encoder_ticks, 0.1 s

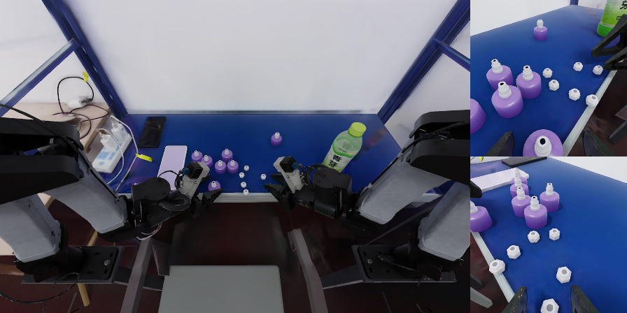R joints 58 107 14 70 7 3, 212 -101 34, 59 71 -39, 77 -64 0, 39. L joints -65 110 17 75 -13 -6, 196 70 47, 60 -74 -31, -77 -64 2, 59. Camera -83 4 550, 60 0 -80, 0 -100 -1
2705,3264,2206,2846,2126,2081,39,1307,3303,2238,2899,1895,1980,59

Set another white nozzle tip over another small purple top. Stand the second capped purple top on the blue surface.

2704,3307,2205,2877,2124,2084,39,1314,3353,2246,2930,1901,1986,60
